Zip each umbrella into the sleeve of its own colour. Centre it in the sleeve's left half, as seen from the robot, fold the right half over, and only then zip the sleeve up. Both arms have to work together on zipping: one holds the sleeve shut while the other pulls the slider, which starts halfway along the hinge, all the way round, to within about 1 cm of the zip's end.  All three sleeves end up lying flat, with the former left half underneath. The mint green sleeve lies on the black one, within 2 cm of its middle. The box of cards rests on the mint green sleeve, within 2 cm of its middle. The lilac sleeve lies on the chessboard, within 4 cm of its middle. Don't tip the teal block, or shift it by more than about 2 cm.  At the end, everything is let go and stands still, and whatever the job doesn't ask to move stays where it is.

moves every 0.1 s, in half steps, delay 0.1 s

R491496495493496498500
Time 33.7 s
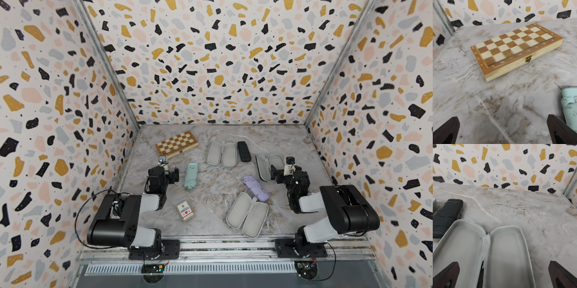C550 R586696379496526596599491507095 L442700377489540591599507508094

R482492486483492495500
R468482479473486491494
R456478476463482488494
R456494473452480487493
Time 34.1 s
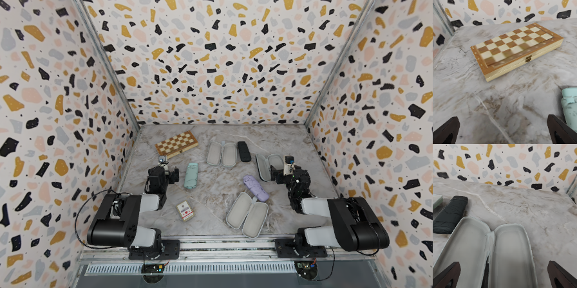C550 R584693377493531595599489511091 L442700377489540591599507508094

R460520465442480484500
R465538456435480482494
R460536450435480482500
R458524449438478483495
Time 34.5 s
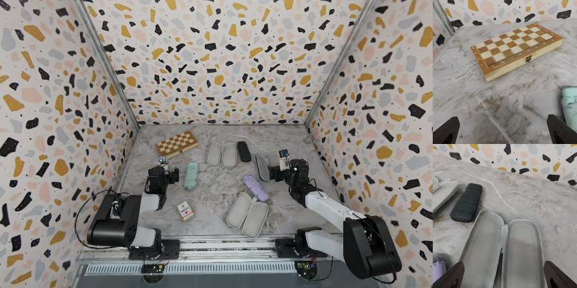C550 R577690374487551585596487523083 L442700377489540591599507508094

R459516451444478483500
R463518450444480483495
R464524447442480482500
R465524446442482482494
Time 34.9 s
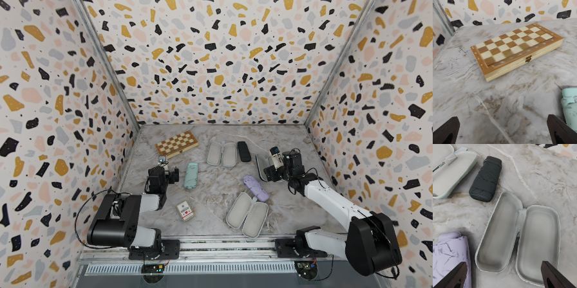C550 R570691369483572567592487537078 L442700377489540591599507508094

R466520448444482480500
R469518448446484479494
R471518447446484479500
R475518449446484479495
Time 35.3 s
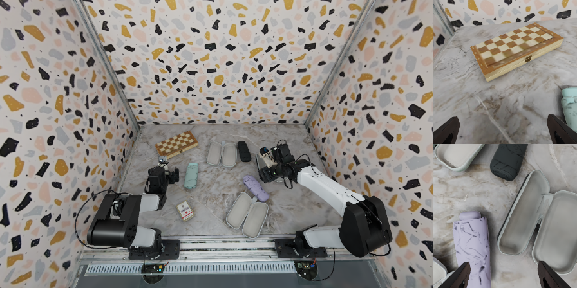C550 R563693363484588545587491549071 L442700377489540591599507508094

R479516448447486478500
R483516450451488480495
R486512453458488482500
R492508458465492484500
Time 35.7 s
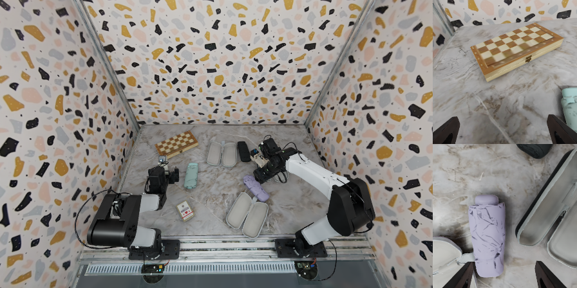C550 R558695358490597523582495557065 L442700377489540591599507508094

R494504464470494488500
R494502467474494490500
R492502471477494490500
R491504472477494490500
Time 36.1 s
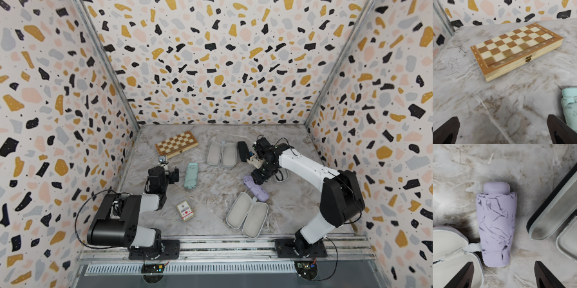C550 R557696355495599511580497560064 L442700377489540591599507508094

R489502473477496490500
R496500478482498494500
R500496480486500496500
R504496482490502497500
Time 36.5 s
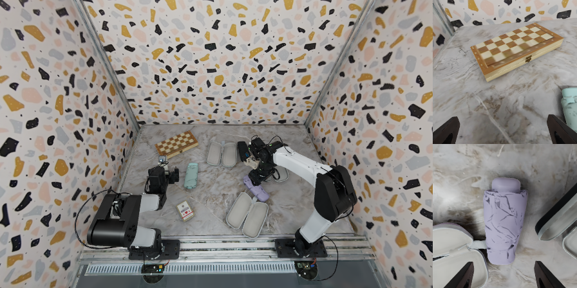C550 R555697353498600504578499563064 L442700377489540591599507508094

R502494486492502499500
R501494489493502498500
R501494489493500498500
R500496490494500499500
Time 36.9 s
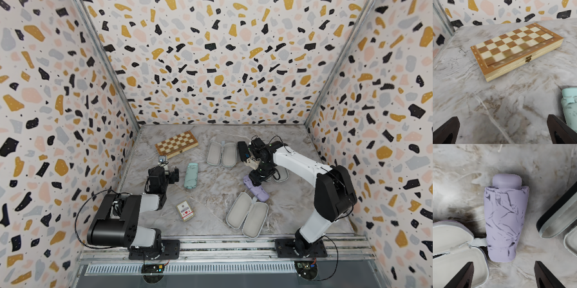C550 R555697352499600503578499562064 L442700377489540591599507508094

R499498493
R499502493
hold
hold
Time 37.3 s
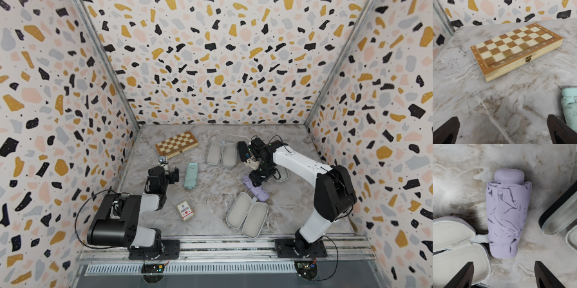C550 R555697351499600501578500562064 L442700377489540591599507508094

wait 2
R500512503500502500500
R498522504
R496546508500508500508
R493564508500510500508
R497556505500508500505
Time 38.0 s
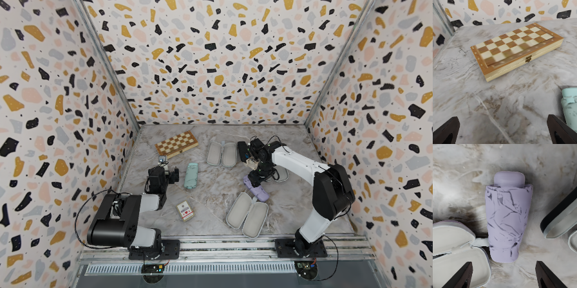C550 R555698352499600500579501561067 L442700377489540591599507508094

R495552507503508500500
R495546509504506502500
R497540505504504502500
R498542504
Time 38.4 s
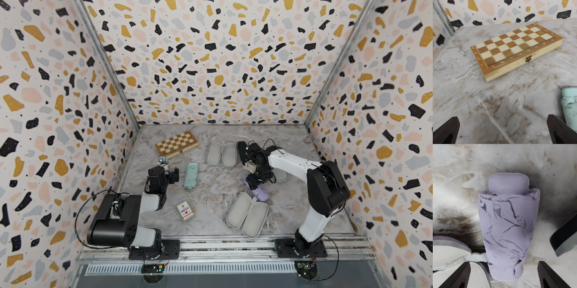C550 R554707352500600499581501558071 L442700377489540591599507508094

R500536503
R500534503
R500532500
R500524500
